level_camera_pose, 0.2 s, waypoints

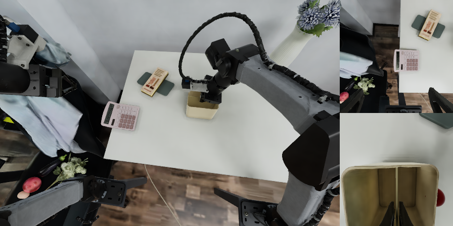R 100 521 277, -30 95 4, 15 1 99, 9. L -322 304 216, 5 90 44, 100 -1 -10, 93. Camera 614, -6 92 39, 100 6 0
R525630319470595504515501599009 L419576304505590544600499490093

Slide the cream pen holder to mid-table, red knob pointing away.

R523627319467594503513501599030 L422581311508588547599499486093
